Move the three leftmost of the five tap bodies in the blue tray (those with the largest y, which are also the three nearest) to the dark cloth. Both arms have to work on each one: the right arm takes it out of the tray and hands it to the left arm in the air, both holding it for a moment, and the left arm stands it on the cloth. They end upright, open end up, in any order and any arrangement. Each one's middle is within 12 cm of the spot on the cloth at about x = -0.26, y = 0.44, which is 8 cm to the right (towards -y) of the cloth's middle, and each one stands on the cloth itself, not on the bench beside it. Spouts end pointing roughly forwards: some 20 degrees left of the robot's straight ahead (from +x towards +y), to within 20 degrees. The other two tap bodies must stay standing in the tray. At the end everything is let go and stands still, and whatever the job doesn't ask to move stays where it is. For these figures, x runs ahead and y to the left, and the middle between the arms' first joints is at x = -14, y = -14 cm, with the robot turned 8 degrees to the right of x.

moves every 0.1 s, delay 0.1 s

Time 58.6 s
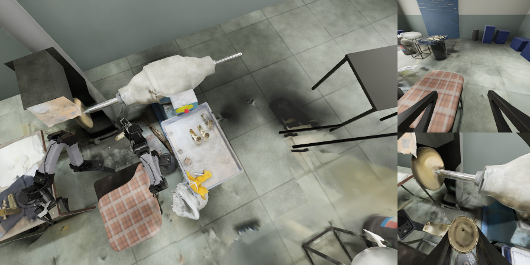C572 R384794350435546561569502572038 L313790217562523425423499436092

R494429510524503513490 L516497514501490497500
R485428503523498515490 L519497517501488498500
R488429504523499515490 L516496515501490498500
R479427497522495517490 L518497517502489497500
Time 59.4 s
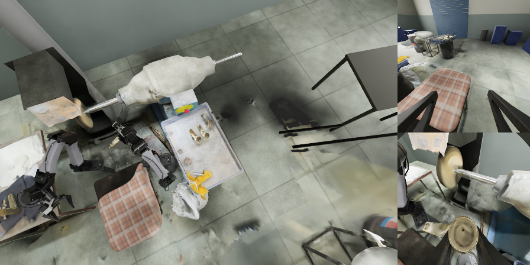C572 R376793345428547551559502581038 L318790221569523431430499429092

R501429514522506518490 L507496509502495498500
R497429512521505518490 L508496509502494498500
R486427500520498519490 L513496513502492498500
R486427501520498519490 L512495512501492497500
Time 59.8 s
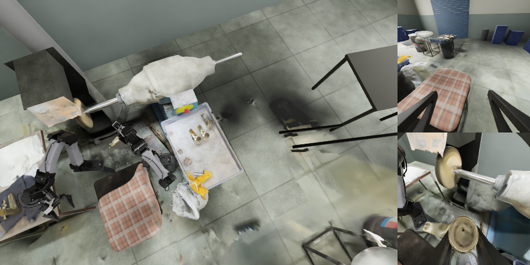C572 R376793345428547551558502581038 L318791221570523432430499428092

R489427504520500520490 L511493511501492497500
R497428511520505520490 L508493510501494497500
R499428513520506520490 L508493509501494497500
R499429513520506520490 L507493509501495497500
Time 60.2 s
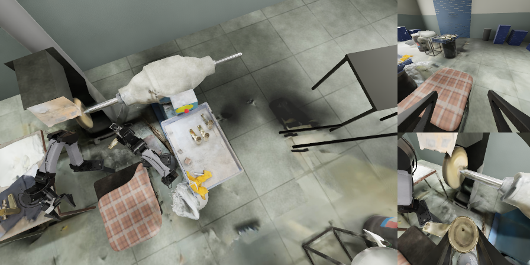C572 R374792342426547548555502584038 L319791222571523434432499427092

R498429512520505520490 L507493508501495497500
R498429512520505520490 L507493508501495498500
R498429512520505520490 L507493508501495497500
R487427501519499521490 L511493512501492497500
R487427501519499521490 L511493512500492497500
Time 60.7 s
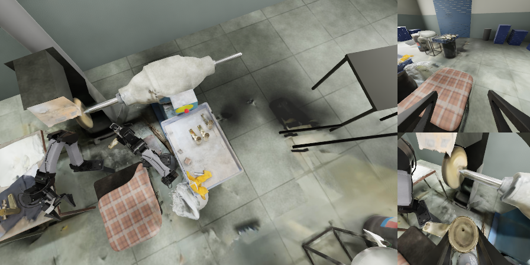C572 R373792342425546548555501584038 L319791222571523434432500427092

R487430502518499521490 L511493512500492497500
R483436498514497520490 L513492513501492498500
R475439488512493520490 L515493515501490498500
R468438479511489520490 L516493517501489497500
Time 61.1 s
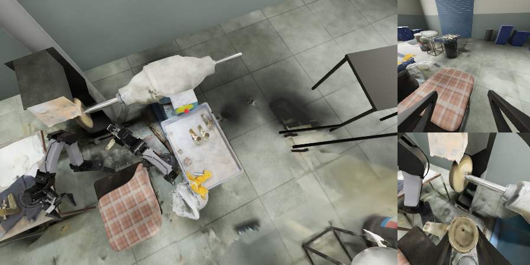C572 R369788337420543541546501589038 L321791223574524437435500424092

R467437476510490522490 L515492517500489497500
R469435478508494523490 L516491518500489497500
R469434479506496524490 L516491519501489497500
R477434492505501525490 L513491517501490497500
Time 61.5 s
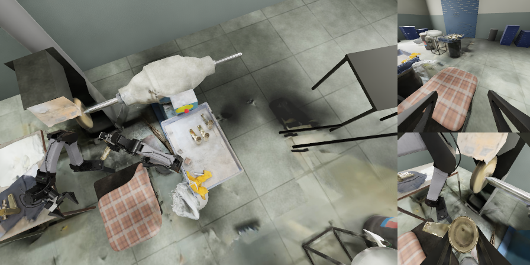C572 R359788324414544523527501596038 L324791226577523441439499420092

R478434492504503526490 L513491516501490497500
R477436487502503525490 L513491517501490497500
R473434477501501525490 L515491518501489497500
R477434485499502525490 L513490516501490497500
